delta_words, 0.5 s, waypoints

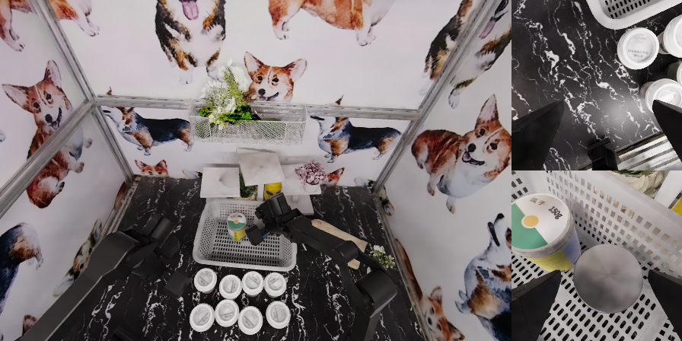R 45 803 492, -40 75 52, 79 0 61, 82. L -231 702 261, 9 98 18, 88 0 -48, 82. Camera 893, 2 72 69, 100 -3 0

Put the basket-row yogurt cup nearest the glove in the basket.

R left 1 up 7 away 1 tipaway 1 close 4 L right 0 open 1
